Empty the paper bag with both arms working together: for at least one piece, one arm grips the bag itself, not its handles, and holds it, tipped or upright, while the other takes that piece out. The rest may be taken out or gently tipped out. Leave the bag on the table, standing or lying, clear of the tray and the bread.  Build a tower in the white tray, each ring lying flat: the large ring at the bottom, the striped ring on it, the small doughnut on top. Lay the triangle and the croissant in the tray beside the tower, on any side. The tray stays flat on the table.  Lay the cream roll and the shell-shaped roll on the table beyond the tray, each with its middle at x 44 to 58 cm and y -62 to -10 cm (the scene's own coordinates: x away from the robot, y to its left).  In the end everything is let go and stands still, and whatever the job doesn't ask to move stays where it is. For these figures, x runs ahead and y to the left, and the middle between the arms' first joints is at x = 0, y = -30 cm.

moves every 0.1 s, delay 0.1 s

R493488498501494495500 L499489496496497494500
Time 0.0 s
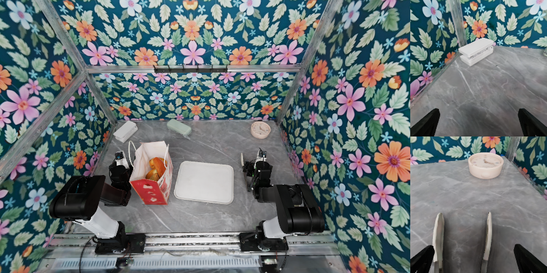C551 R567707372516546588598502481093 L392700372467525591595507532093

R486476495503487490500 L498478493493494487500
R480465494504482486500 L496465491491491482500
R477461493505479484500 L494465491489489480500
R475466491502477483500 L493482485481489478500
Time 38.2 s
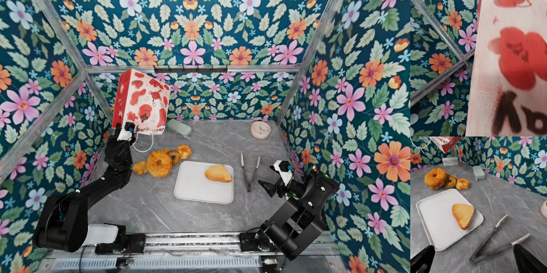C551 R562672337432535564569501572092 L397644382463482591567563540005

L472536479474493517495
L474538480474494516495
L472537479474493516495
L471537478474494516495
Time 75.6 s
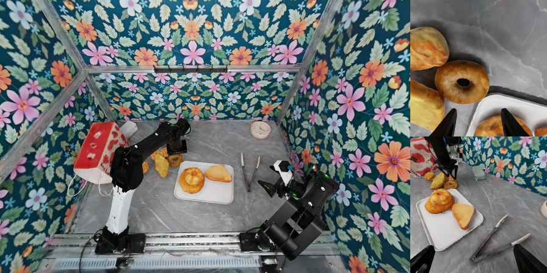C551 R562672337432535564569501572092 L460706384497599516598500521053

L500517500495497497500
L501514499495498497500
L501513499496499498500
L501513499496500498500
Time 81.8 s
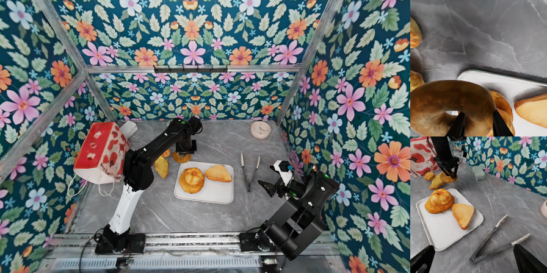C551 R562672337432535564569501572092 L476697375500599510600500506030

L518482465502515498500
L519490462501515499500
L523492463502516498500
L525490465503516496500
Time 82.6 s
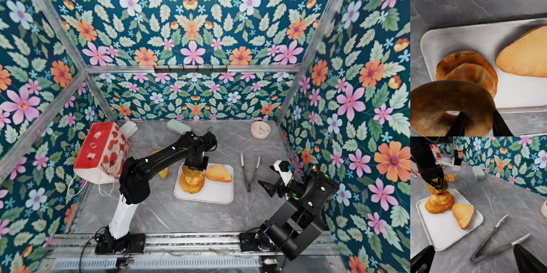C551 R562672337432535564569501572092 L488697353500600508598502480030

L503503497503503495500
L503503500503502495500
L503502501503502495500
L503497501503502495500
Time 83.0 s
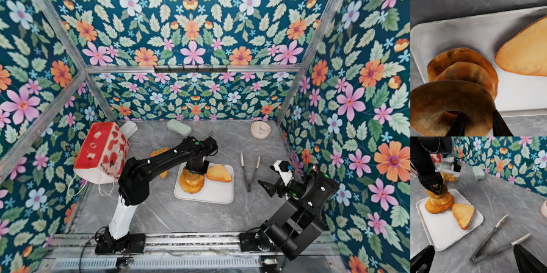C551 R562672337432535564569501572092 L488702352500600508598502479030

L503494501503502495500
L503494501502502495500
L503493501502502496500
L507493500502502496523
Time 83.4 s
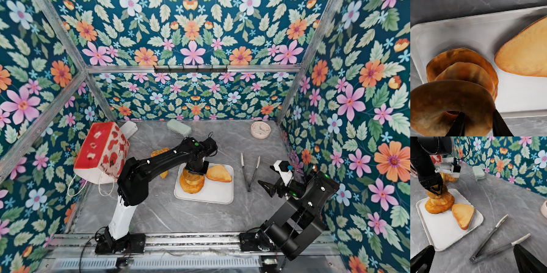C551 R562672337432535564569501572092 L488702352500600509598501479030

L511492499502502496523
L509493498502502496514
L507493498501501497500
L504483499
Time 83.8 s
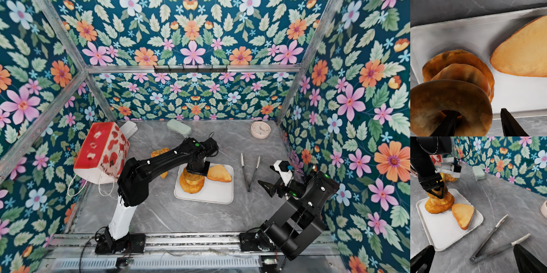C551 R562672337432535564569501572092 L490702352502599510597500477052

L502473499
L502457498501500498508
L499447495500500499508
L496460492499500500505
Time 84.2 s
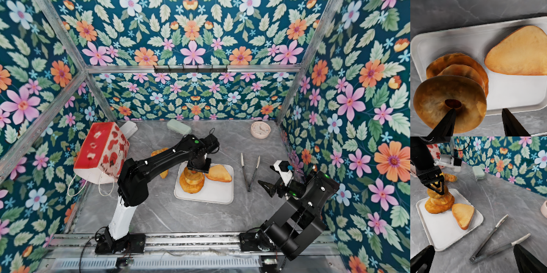C551 R562672337432535564569501572092 L493691354507599514597497477059

L493481491497500502500
L490501489495500505500
L493502492496500503500
L496501495497500502500
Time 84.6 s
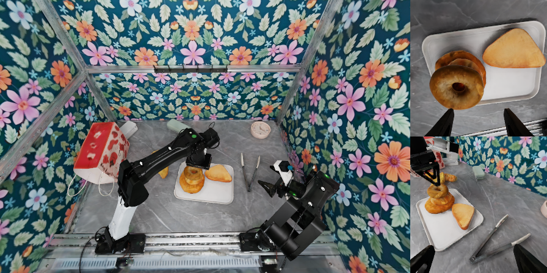C551 R562672337432535564569501572092 L491686352505599513597498477059

L498501496
L499501497
hold
hold
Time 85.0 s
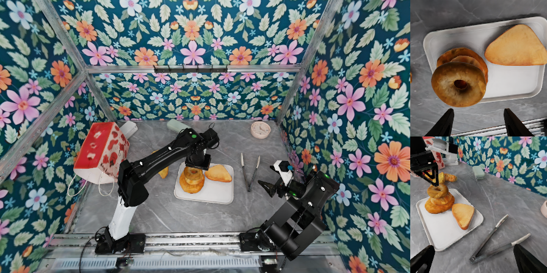C551 R562672337432535564569501572092 L491687352504599511597498477059

hold
hold
hold
hold
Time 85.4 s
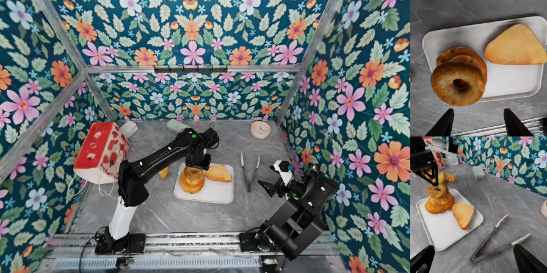C551 R562672337432535564569501572092 L491686352505599511597498477059

hold
hold
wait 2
L486502505501497500500
L472504509502494500500
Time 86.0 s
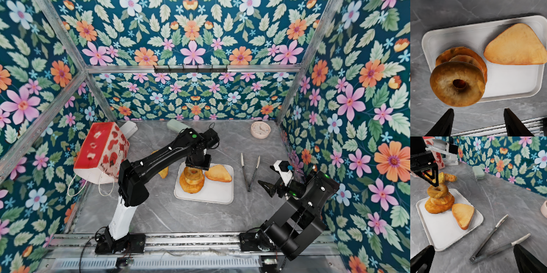C551 R562672337432535564569501572092 L491687351504599510597498477059

L459506512503491501500
L464496514506492499500
L465488518509491497500
L464488519510491497500
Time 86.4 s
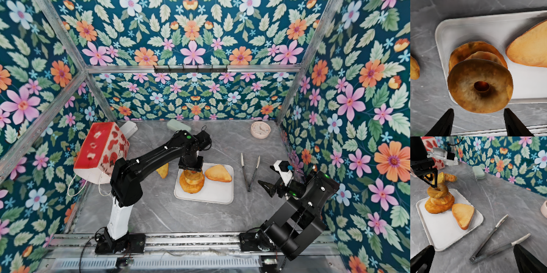C551 R562672337432535564569501572092 L480692353500600509599501485059

L457494519509490498500
L464495517508492499500
L463496518508492499500
L463496518509492499500
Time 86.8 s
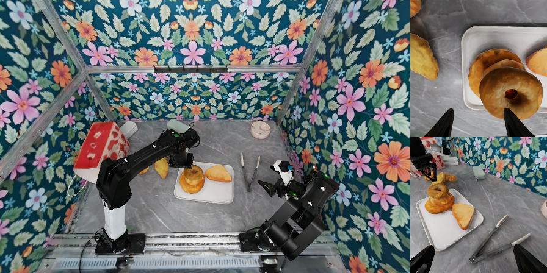C551 R562672337432535564569501572092 L468693357499599512600502495059

L456497516508491500500
L463495515508493500500
L462495517509494500500
L461497516509494500500
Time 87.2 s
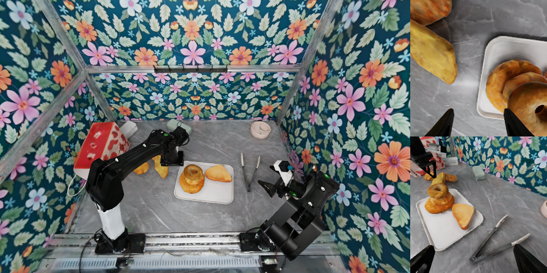C551 R562672337432535564569501572092 L457694360497599515600502504059

L457499515508493501500
L463497515508494501500
L471501513508495501533
L479506509508497501533
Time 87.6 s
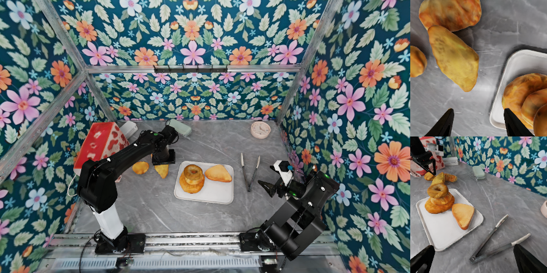C551 R562672337432535564569501572092 L446696364496598518599502513074

L481508507507497501518
L483506508507497501500
L485502510507497501500
L486500509507497501500
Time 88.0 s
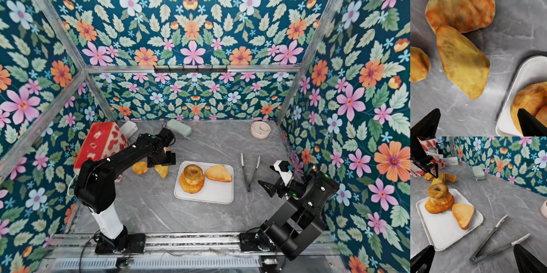C551 R562672337432535564569501572092 L443701364494598519599503516092

L487500507507497501500
L486500505506497501500
L486500505506497501500
L487499506506497501500
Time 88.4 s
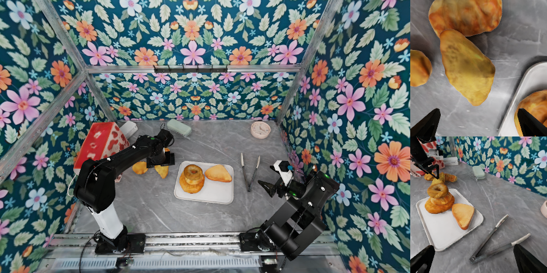C551 R562672337432535564569501572092 L441704365494598520598503518092

L489496505506498501500
L491494504505498501500
L491494503505499501500
L491493502505499501500
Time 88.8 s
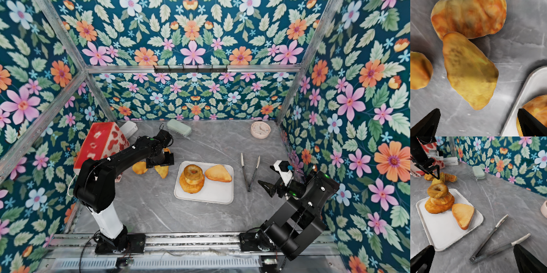C551 R562672337432535564569501572092 L440705366493598521598503518092

L491494502505499501500
L491493502504499501500
L493493503504499501500
L496495503
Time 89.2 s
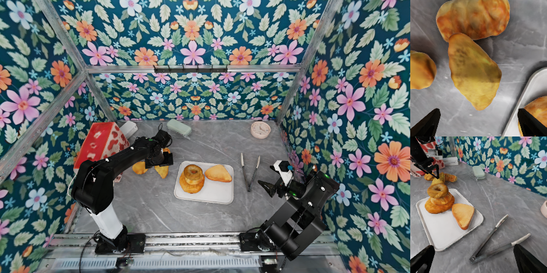C551 R562672337432535564569501572092 L439703366493597523598503520092

hold
hold
hold
hold
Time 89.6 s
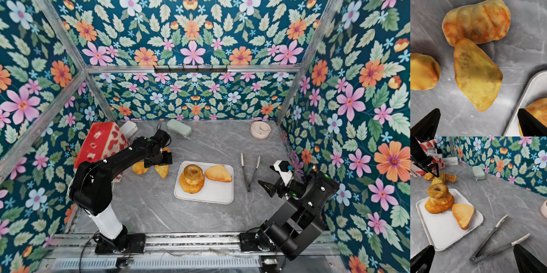C551 R562672337432535564569501572092 L438703366492597525598503520092

hold
L498513504499504500500
L496525508499507500500
L495534511499509499500
L498538513499509499500
L502536512499508498500
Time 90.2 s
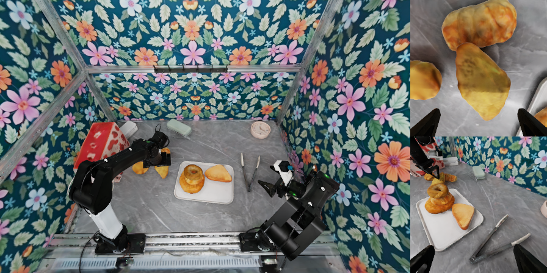C551 R562672337432535564569501572092 L435709368492596526599504514092

L506531511499506498500
L506526510499504498500
L506525509499502498500
L504521505
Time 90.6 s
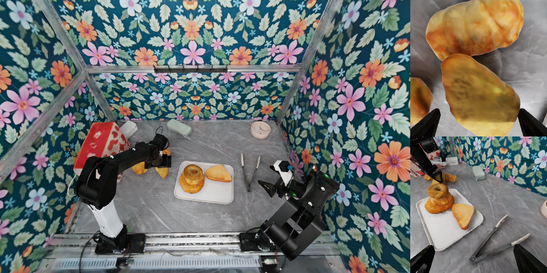C551 R562672337432535564569501572092 L435715371493596527599504510092

L503517502498501498500
L503513500498500498495
L504511500497500498495
L504511498497500498490
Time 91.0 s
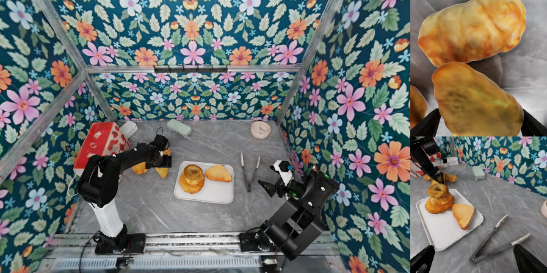C551 R562672337432535564569501572092 L435717372494596528599504510087

L503511498497500498490
L503509499497500499490
L502506499498500499490
L501505498498500499490
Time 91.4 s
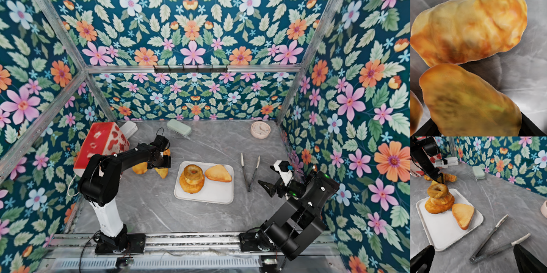C551 R562672337432535564569501572092 L436719372495596527599503510076

L502504498498500499490
L502504498498500500490
L502503498499500500490
L501502498499500500490
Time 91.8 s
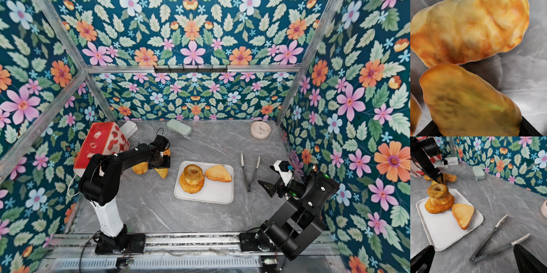C551 R562672337432535564569501572092 L436719372495596526599503510071

L500502498499500500495
L500502499499500500495
L502491492499500500495
L504479486499500500505
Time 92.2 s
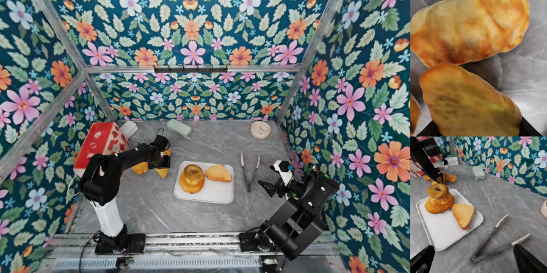C551 R562672337432535564569501572092 L436719372495596526599503510071

L505468480
L506458476
L505461480
L502466491503499500500
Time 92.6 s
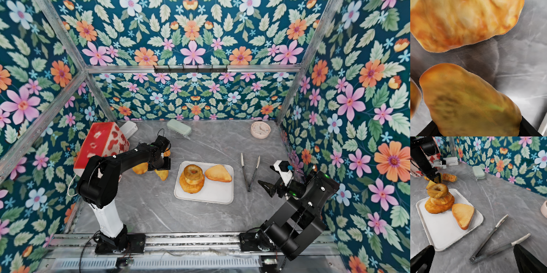C551 R562672337432535564569501572092 L438715366495598521600503509071

L499473501505499500500
L500476504506499500500
L501476507507499499500
L501476508508499499500
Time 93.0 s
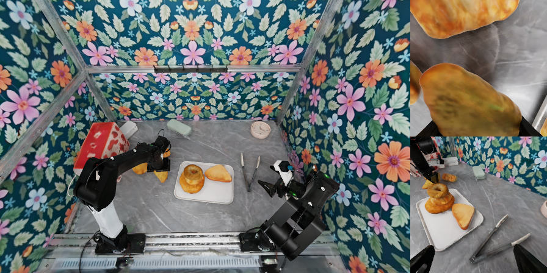C551 R562672337432535564569501572092 L437714364494598519599504509071

L501477508507500499500
L501483506506500500500
L499492504503500501500
hold
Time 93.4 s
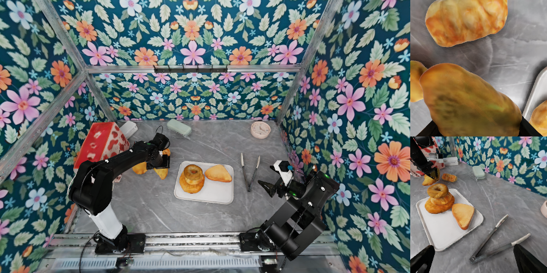C551 R562672337432535564569501572092 L438708366496597525600502510071

L498503500
L499503500
L499502500
L500503499
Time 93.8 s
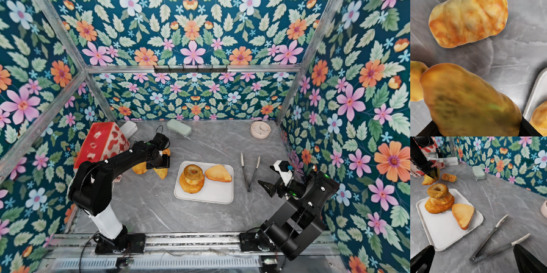C551 R562672337432535564569501572092 L438708366495597526599503510071

L500502499
L500502500
L500502499
L500502499
L500502499
L507500487500508500500
L515498474500515500500
L515497472500516500500
L517492469501519499500
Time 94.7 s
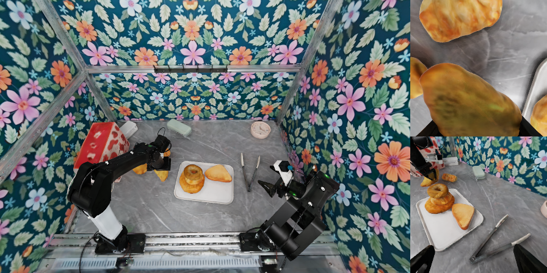C551 R562672337432535564569501572092 L441709360496597525600504501071

L519490468501521498500
L515494471500519498500
L518494467499521498500
L518495465499522499500
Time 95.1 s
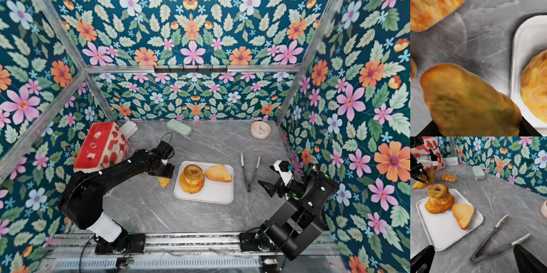C551 R562672337432535564569501572092 L446705353501596527599503483071

L515497468499519499500
L517496465498521499500
L517496464498522499500
L514498468498519499500
